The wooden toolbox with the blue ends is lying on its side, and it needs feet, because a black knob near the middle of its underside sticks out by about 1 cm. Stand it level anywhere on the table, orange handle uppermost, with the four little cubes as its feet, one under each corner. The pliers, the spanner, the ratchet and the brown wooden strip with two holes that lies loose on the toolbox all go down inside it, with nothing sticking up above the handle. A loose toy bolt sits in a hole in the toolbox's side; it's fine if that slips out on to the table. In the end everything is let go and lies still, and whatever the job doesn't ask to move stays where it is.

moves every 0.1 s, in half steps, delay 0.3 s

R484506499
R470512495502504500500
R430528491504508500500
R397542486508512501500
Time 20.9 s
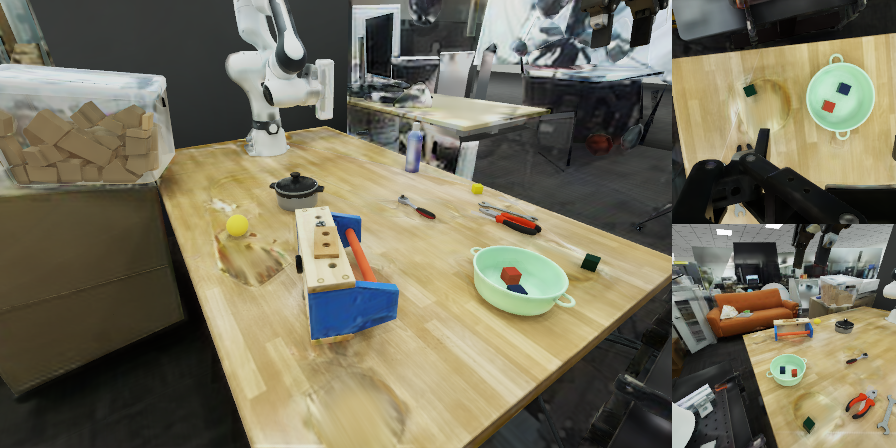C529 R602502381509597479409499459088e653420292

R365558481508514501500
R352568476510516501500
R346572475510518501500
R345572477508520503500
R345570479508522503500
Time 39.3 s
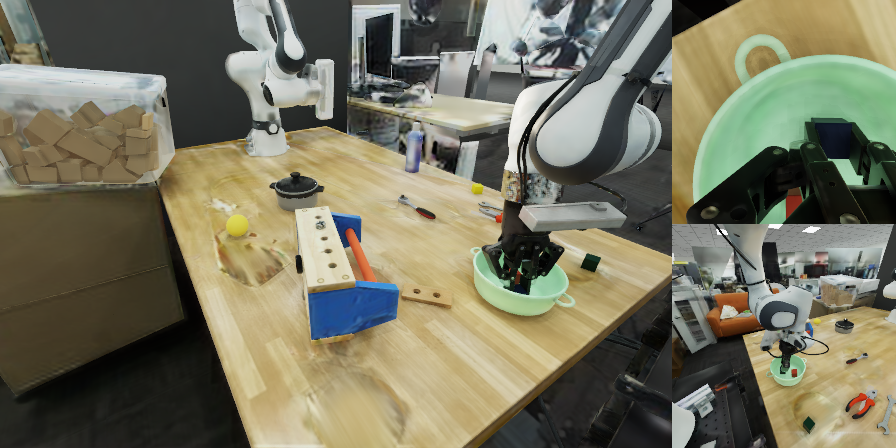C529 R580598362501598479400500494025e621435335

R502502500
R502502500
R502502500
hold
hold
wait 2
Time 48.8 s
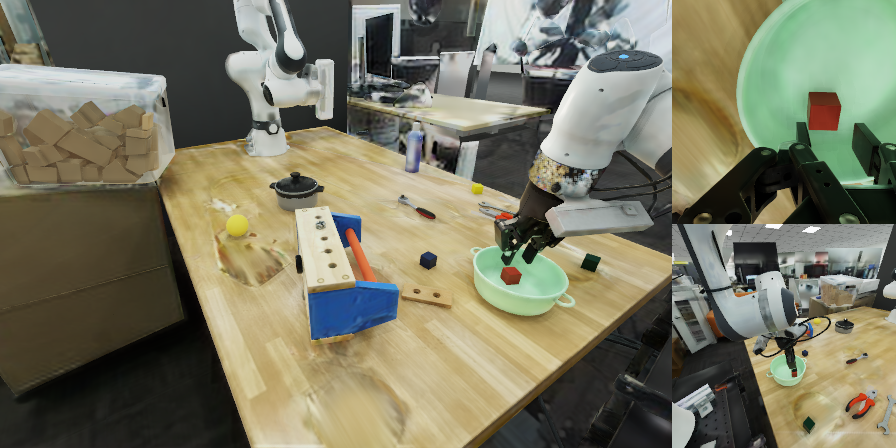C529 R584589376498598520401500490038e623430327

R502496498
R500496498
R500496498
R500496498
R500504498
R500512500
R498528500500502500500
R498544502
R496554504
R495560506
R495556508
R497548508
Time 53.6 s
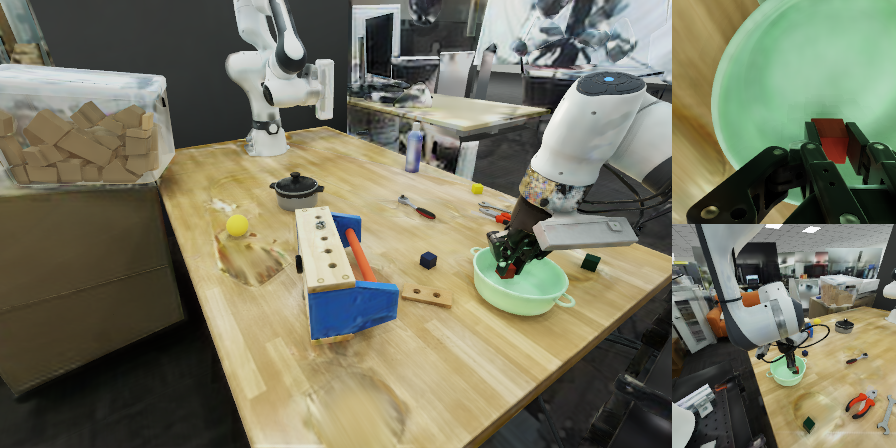C529 R581593376497598520400498492025e618434330

R464436579500438496490
R448478604500426496490
R432510622500420498490
R433544612498430498490
R441570595496442500490
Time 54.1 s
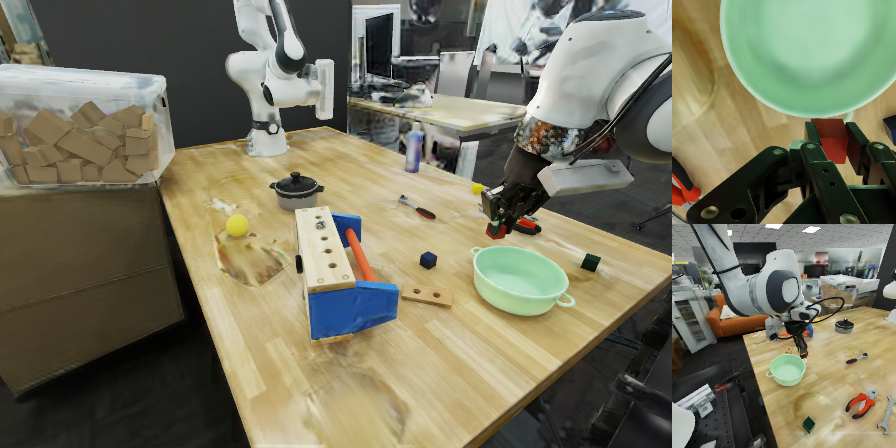C529 R575576386492598519405498470025e630427324

R458584558496462500490
R473588532496478500490
R483574514498486500490
R491560509502492500490
R495544508504494500490
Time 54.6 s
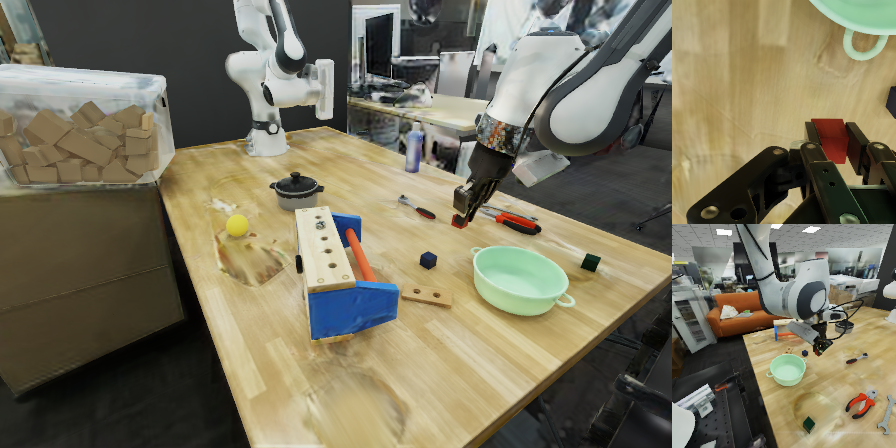C529 R566583403486598515421499438025e628436339

R497532506504496500490
R497522506
R497514506
R499508506
R500506504
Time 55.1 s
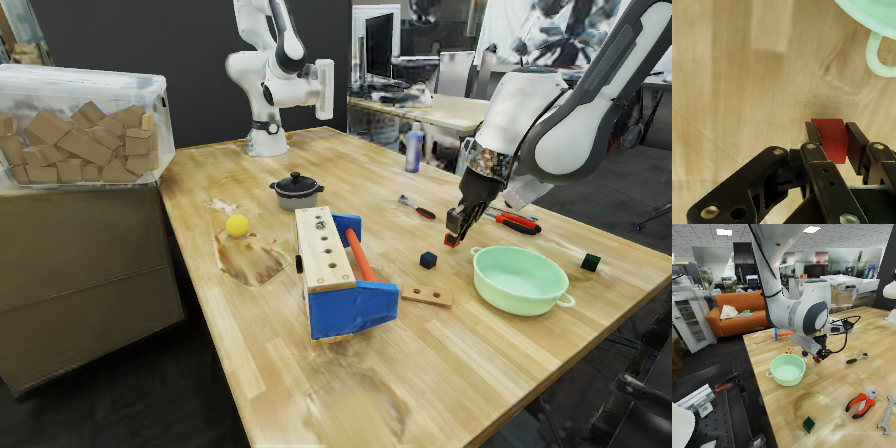C529 R564595404485598513424498435025e623443347

R500504504
hold
R500500502
R500500502
hold
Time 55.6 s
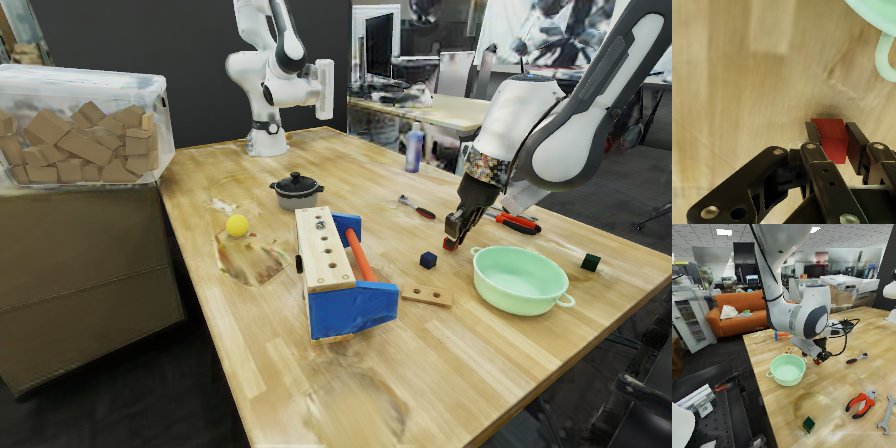C529 R564597404485598513424498435025e622445349

hold
R502498502502500500532
R502496502504500500532
R502496502502500500532e491496491
R502498500502500500523
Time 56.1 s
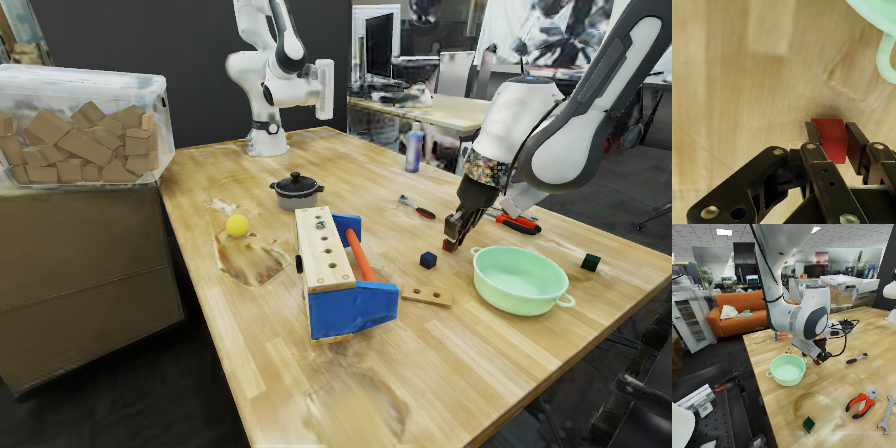C529 R564598404485598514424498435025e622446349

R500498496500500500514
R502498496500498500505
R504498496
R506498499
R506498497
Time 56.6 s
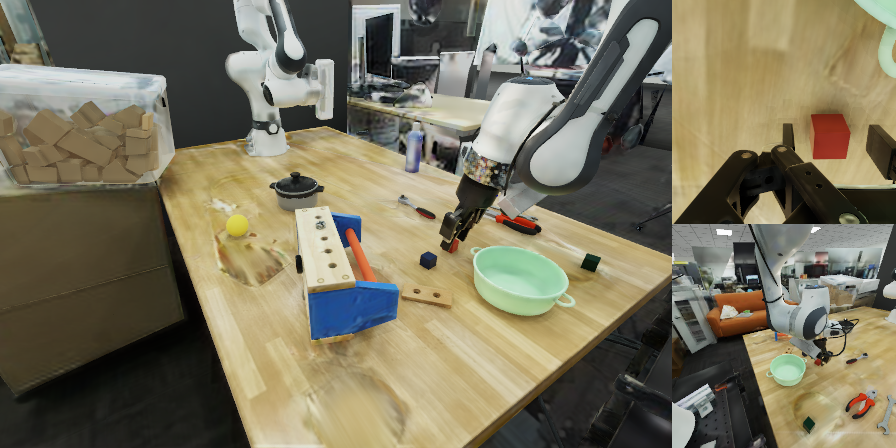C529 R564598405485598515424498435057e620446348

R504496496
R502496496
R500496498
R500494498
R500494498
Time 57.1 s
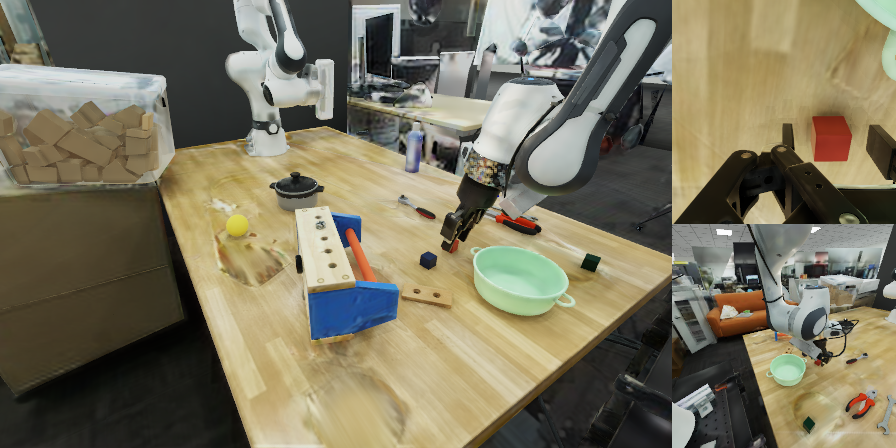C529 R564598405485598515424498435058e620446348

R500496498
hold
hold
hold
hold
R500490498
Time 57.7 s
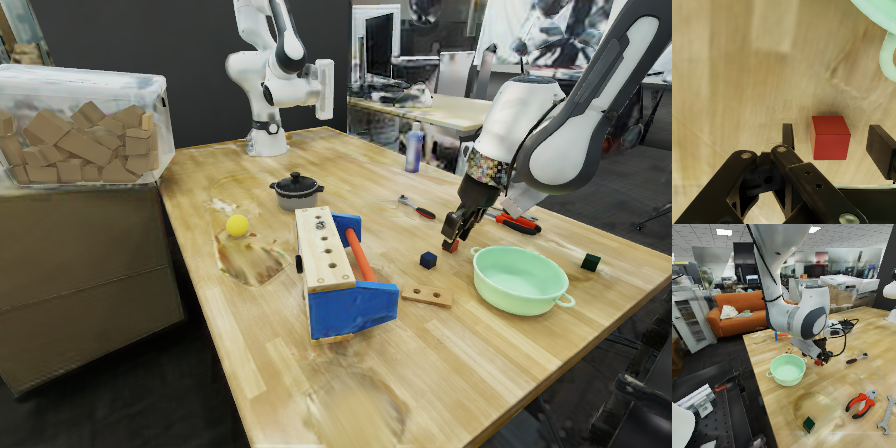C529 R564597404485598515424498435058e621445347

R503480494
R505450492
R509424491
R527398488496500496500
R545384488497498494500
R584394480495496491500
R615412471493494489500
R648438460491494487500
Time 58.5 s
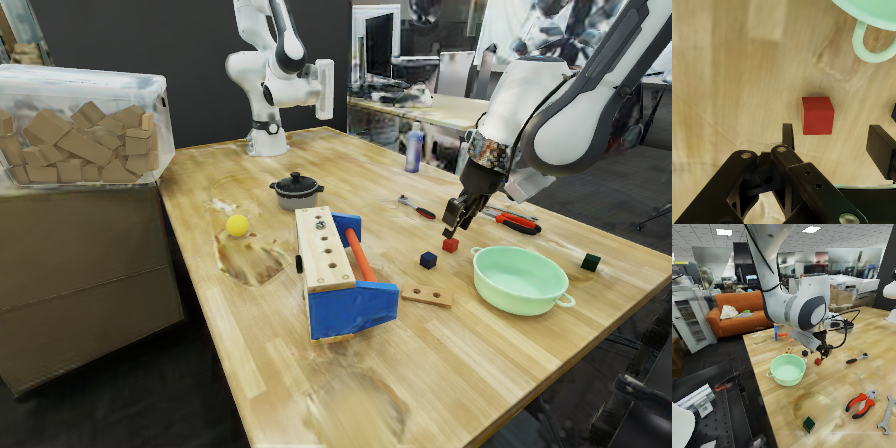C529 R564587404484598515424497435058e625439342

R665456455489492485500
R671470452489492485500
R671476452489490485500
R667484453491490485500
R665490455491490485500
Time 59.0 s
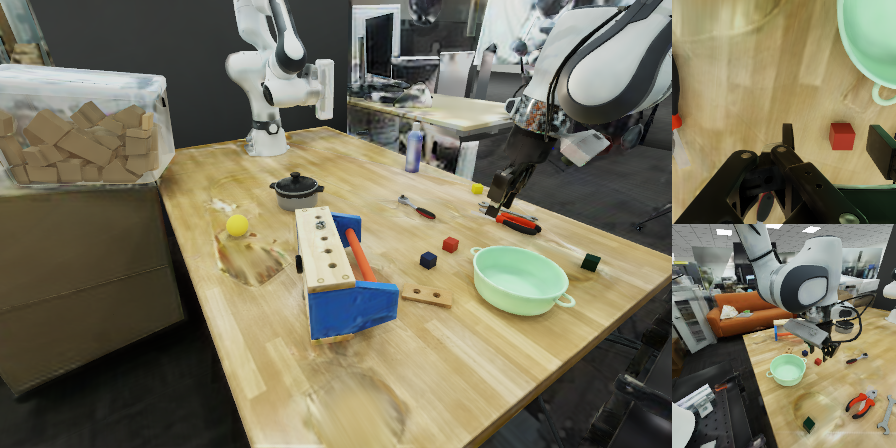C529 R585575399488599509426498433058e637428329

R655506458491490487500
R646520463491492487500
R615542473493494491500
R588558482495494493500
R550566499498494496500
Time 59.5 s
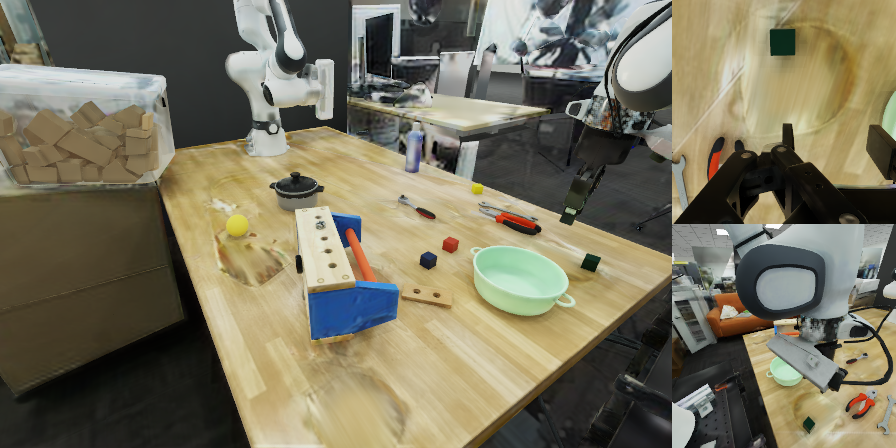C529 R616575390496600503430499429058e642423318

R521572508
R500562516
R490550517
R484532523
R485518527
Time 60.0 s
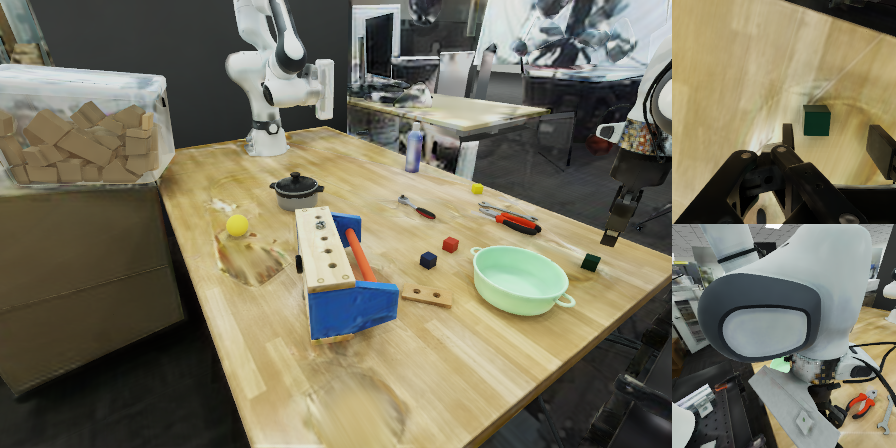C529 R632584384501600499432500427058e646424323

R487508529
R489506529
R489504527
R490506525
R492506521
